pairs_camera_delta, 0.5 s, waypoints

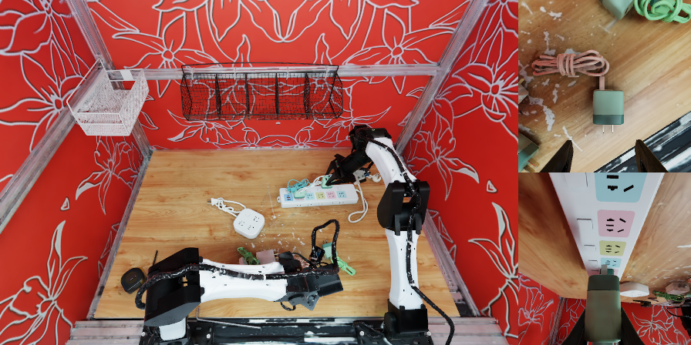R 254 28 972, -56 53 64, 7 79 -61, 26. L 124 332 765, 21 36 91, 84 41 -36, 57. Camera 880, -1 -65 -76

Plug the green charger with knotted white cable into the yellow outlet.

R: position x=-2 y=+12 z=+10 rotation rx=-3.1 ry=-0.1 rz=+0.4 grip=-26 | L: position x=+0 y=+0 z=+0 grip=+1
